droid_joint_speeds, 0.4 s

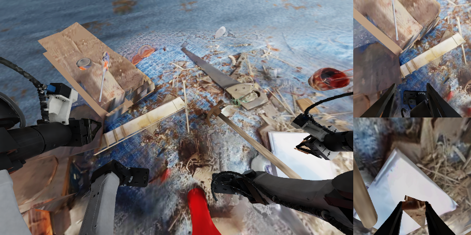R joints -59 92 64 -59 -6 -100, 163 -467 76, 11 1 -99, 65 -76 7, 43. L joints 38 45 61 -81 16 31, 151 286 215, 50 3 -86, 5 -100 -1, 59. Camera 56 1 554, 37 5 -93, 6 -100 -3

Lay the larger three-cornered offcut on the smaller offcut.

[0.00, 0.00, 0.00, -0.01, -0.01, 0.00, 1.00, 0.00, 0.00, 0.00, 0.00, 0.00, 0.00, 0.36]
